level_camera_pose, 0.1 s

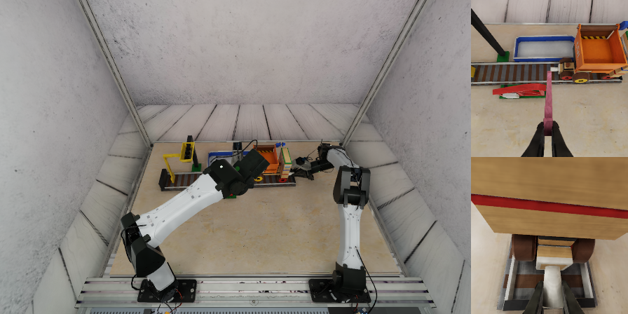R 280 841 620, -83 56 6, -4 -17 99, 17. L 1 594 435, -1 72 70, 100 0 1, 8. Camera 880, -1 75 66, 100 1 0
R570710405417556506496483599017 L500649359499572570600500501008

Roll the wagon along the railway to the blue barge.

R567711405418557506496483599010 L500649359499572570600500501000
